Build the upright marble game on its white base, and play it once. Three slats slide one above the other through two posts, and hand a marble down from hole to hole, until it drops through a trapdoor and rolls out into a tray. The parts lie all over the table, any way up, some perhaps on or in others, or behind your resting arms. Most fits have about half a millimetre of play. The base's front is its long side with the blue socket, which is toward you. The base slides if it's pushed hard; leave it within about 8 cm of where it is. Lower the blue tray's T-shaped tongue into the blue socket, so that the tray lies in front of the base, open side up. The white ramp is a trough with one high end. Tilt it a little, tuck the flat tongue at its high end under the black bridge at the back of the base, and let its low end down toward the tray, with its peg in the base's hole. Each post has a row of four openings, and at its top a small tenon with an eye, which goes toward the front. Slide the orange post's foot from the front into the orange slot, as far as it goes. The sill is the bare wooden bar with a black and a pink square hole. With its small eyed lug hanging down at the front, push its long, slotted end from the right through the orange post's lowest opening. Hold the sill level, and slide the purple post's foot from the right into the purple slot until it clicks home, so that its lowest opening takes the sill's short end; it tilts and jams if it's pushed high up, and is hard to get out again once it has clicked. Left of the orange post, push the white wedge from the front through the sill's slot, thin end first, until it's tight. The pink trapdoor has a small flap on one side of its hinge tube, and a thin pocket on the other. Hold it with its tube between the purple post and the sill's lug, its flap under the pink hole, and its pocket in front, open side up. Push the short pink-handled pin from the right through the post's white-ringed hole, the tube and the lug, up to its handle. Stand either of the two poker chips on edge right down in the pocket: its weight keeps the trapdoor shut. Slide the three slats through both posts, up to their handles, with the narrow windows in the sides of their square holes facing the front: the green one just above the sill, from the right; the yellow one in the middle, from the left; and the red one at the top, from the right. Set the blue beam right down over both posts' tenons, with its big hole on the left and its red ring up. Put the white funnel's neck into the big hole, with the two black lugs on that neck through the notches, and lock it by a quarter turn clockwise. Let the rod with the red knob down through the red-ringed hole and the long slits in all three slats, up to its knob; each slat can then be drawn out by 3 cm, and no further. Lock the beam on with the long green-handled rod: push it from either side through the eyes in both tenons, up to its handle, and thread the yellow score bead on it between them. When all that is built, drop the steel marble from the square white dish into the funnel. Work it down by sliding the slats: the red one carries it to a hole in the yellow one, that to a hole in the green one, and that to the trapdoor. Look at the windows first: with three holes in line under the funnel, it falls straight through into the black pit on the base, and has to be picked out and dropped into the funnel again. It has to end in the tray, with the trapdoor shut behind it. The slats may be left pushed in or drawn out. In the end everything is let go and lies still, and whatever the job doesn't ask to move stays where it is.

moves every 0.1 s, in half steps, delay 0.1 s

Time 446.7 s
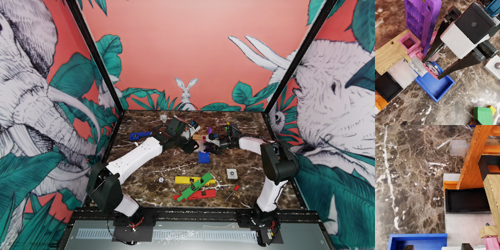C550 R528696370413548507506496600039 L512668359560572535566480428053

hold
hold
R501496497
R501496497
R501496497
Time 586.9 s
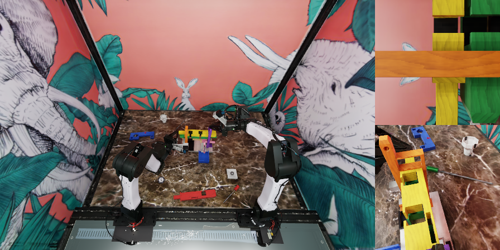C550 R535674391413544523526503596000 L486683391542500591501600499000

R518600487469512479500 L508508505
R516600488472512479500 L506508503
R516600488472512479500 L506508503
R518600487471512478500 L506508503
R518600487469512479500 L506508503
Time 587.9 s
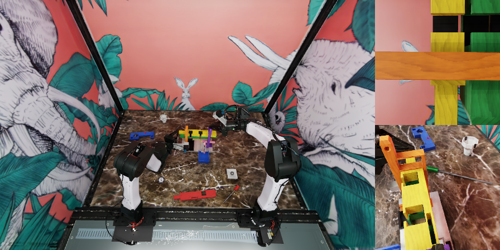C550 R535674391413544523526503596000 L487684392541500591501600499000

R519600489472512479500 L506504499
R519600489472512479500 L505504497
R516600488471512478500 L503504498
R516600488471512478500 L503504498
R518600487471512478500 L503504498
R519600489471512478500 L505504497
R519600489472512479500 L505504497
R515584489475510482500 L492504498
R512566493480508486500 L481504499
R510554494484506489500 L471508471497504499500
R508544493488504491500 L466512441494506497500
R507534496489504493500 L463510422492506495500
R506522499494504494500 L479492417489510490500
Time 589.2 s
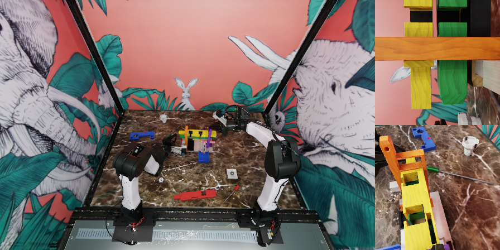C550 R535674391413544522526503596000 L484689386542507590499600492000

R503508501498502497500 L494484418486512485500
R501504502 L500490433485510486500
R503474501 L509506437475508489540
R501444502 L523522436465506492540
R502428503 L523524436465506495540
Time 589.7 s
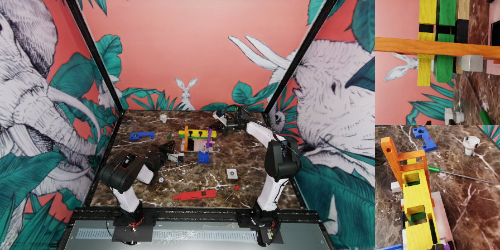C550 R535672391413544522526504596000 L483688373548512587506598483027

R502450499 L522532431457500498521
R504480491 L520546428448496503513
R503500489 L511548440456494505500
R503500494 L509552441453492507500
R502498496 L511556440448490510500
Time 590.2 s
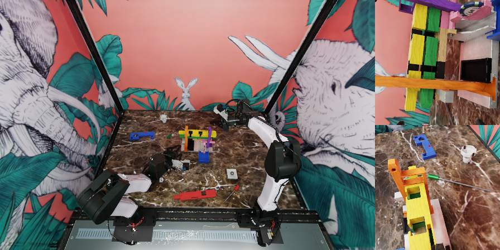C550 R535664392413544522526504596000 L492688360554527579507593463059

R502496496 L508538451458490508500
R502496496 L515524450459490505500
R503496498 L516530444455488506500
R503496498 L510526454462490506500
R503496498 L515522450462490506500
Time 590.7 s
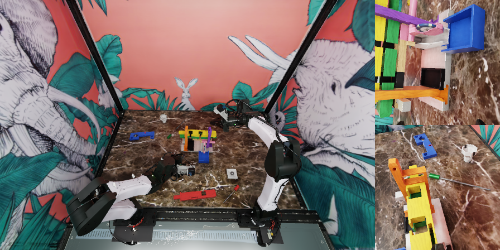C550 R535665391413545521526505596000 L499693348553549569504580440059

R503496498 L516522444458488508500
R503494498 L513514455466490506500
R502496499 L517516450464490505500
R502494499 L517526446457488509500
R502494499 L513522455466490509500
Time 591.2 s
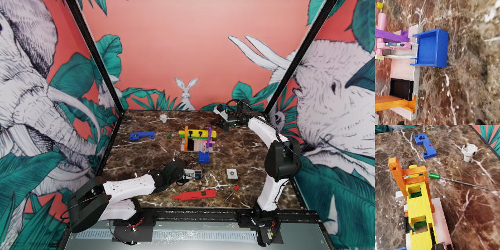C550 R535665391413545521526505596000 L507695337550566556504563422059

R502494499 L519518449463490508500
R502494499 L519520442458490508500
R502494499 L517516453466492506500
R502494499 L522514447462492506500
R501494497 L525516439457492509500
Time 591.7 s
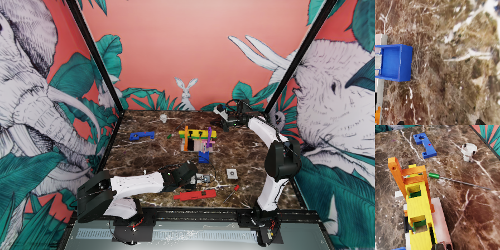C550 R535665391413545522526505596000 L513697328547577543504547412059

R501496497 L541512427449494512500
L540510426449494512500
R499504498 L518510443459492510500
R499506498 L510508450462492515500
R499506498 L508504458465492516500
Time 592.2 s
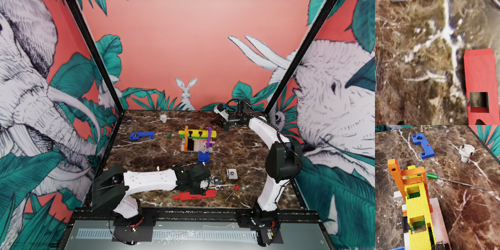C550 R536663391414545523527503596000 L523698318543587524505524403059

R499504498 L514498461468494517500
R499504498 L506500466473494513500
R499504498 L498500473477496516500
R499504498 L495498480481496518500
R500504500 L497494483484496516500
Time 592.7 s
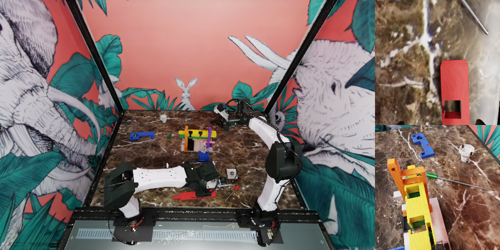C550 R536664391414545523527503596000 L528697313536592512509509401059

R502504499 L495492484485496518500
R502504499 L493494483485496518500
R499504498 L494494485485498518500
R499504498 L490498487487498517500
R499504498 L484500489489500513500
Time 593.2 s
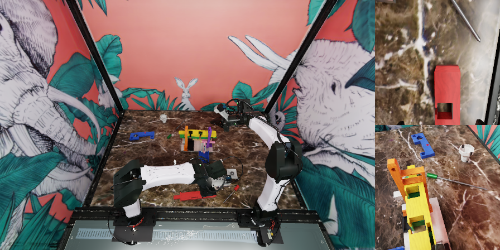C550 R536664391414545523527503596000 L531694312529595506511503401059

R499504498 L482502490492500510500
R499504498 L481504491493500509500
R501504497 L484502493495502508500
R502504499 L487502494496502505500
R499504498 L490502494
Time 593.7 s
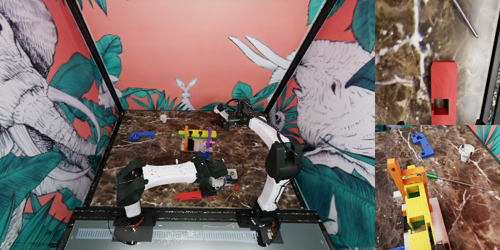C550 R536664391414545523527503596000 L530694311527596504512501401059

R499504498 L490500494
R499504498 L490502494
R502504499 L490502494
R502504499 L490502494
R499504498 L490502494
R499504498 L490502494
R499504498 L491500496
R499504498 L491500496
R499504498 L493500500
R502504499 L496500500
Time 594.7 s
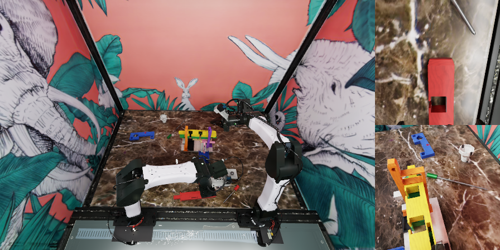C550 R536664391414545523527503596000 L529695310526597503512500401059

R502504499 L496500500
R499504498 L497500502
R499504498 L497500502
R499504498 L497498502
R499504498 L497500502
R499504498 L497500502
R502504499 L497500502
R502504499 L497500502
R499504498 L497500502
R499504498 L504528502
R499504498 L513556502
R502504499 L518578503
R499504498 L521582504
R499504498 L524566505
R499504498 L524538505503500494500
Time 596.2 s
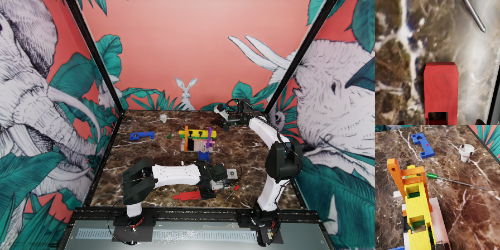C550 R536664391414545523527503596000 L530705310522597501511499401059

R499504498 L521530504503500494500
R499504498 L517530502
R499504498 L513536499
R502504499 L508530498
R502504499 L506526499
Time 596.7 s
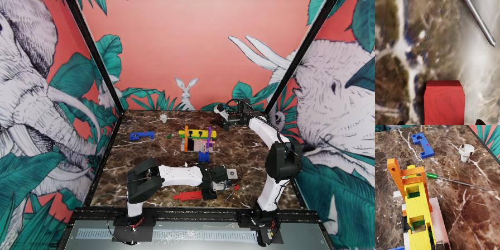C550 R536664391414545523527503596000 L533710311525597502511499401059

R499504498 L507524500
R499504498 L506528499
R499504498 L504532500
L503532498
L503524498
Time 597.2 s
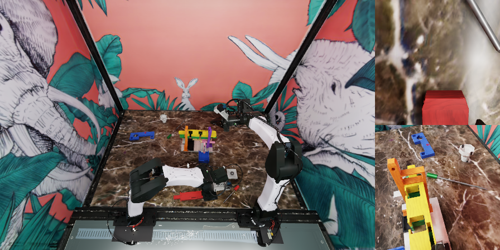C550 R536664391414546523527503596000 L534713311525597502511499401059

L503518498
L501512497
L501512497
L499512498
L499512498
